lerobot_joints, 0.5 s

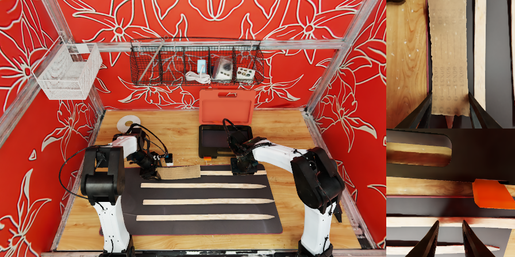R joints 29 113 75 -43 5 28, 348 -132 20, 17 -2 -98, 0 -100 2, 38. L joints -1 115 73 -49 26 89, 349 225 19, -2 -45 -89, -100 -1 3, 58. Camera -124 69 875, 65 0 -76, -1 -100 -1
{"right_j1.pos": 29.4, "right_j2.pos": 113.2, "right_j3.pos": 74.7, "right_j4.pos": -43.3, "right_j5.pos": 5.3, "right_j6.pos": 27.7, "right_grip.pos": 39, "left_j1.pos": -0.7, "left_j2.pos": 114.8, "left_j3.pos": 72.7, "left_j4.pos": -48.9, "left_j5.pos": 26.1, "left_j6.pos": 88.7, "left_grip.pos": 60}

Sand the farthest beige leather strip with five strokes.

{"right_j1.pos": 29.3, "right_j2.pos": 113.5, "right_j3.pos": 72.4, "right_j4.pos": -40.5, "right_j5.pos": 5.3, "right_j6.pos": 27.9, "right_grip.pos": 39, "left_j1.pos": 8.6, "left_j2.pos": 115.9, "left_j3.pos": 75.4, "left_j4.pos": -55.7, "left_j5.pos": 21.3, "left_j6.pos": 99.8, "left_grip.pos": 44}
